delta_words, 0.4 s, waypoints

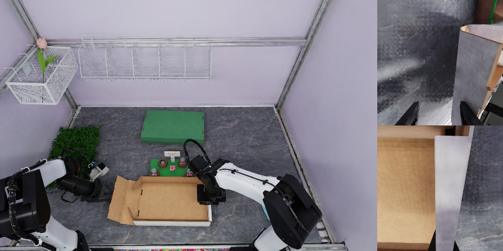R 81 833 315, -2 100 -2, 100 2 -1, 8. L -304 819 333, 70 72 -1, 72 -70 -1, 46. Camera 864, 0 76 65, 100 0 0

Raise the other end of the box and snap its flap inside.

R right 6 down 19 near 1 tipnear 1 cw 1 tipright 2 close 8 L right 48 down 1 near 8 tipnear 1 tipright 18 open 11
